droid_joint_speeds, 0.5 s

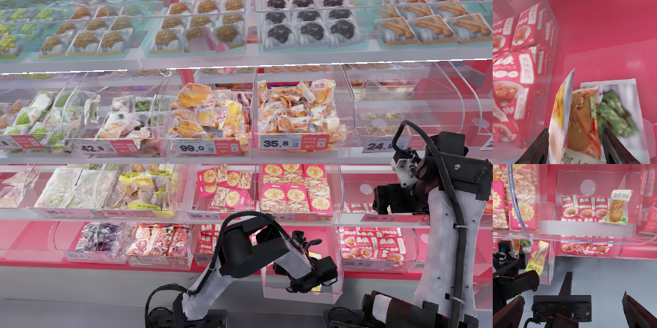R joints -22 62 91 -93 -10 -20, 185 -292 210, 46 0 -89, 0 -100 0, 92. L joints -71 126 63 -25 -53 -60, 243 -33 -126, 77 24 -59, 2 -93 -36, 49. Camera -240 34 750, 74 5 -67, 2 -100 -6

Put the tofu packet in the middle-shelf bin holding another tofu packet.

[0.00, 0.00, 0.00, 0.00, 0.00, 0.00, 0.00, -0.01, 0.01, 0.01, -0.02, 0.00, -0.02, 0.61]
